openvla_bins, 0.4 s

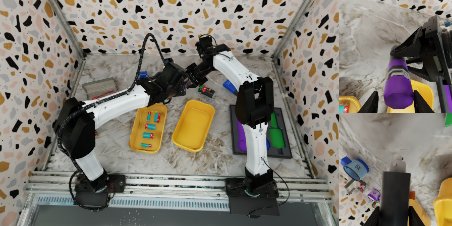R 78 -139 906, -51 35 79, 62 79 5, 38. L 36 -112 821, 33 -22 92, 93 -9 -36, 46. Camera 842, -2 -50 -87

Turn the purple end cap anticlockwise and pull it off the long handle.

129 128 129 128 129 128 58 129 128 127 127 128 128 57
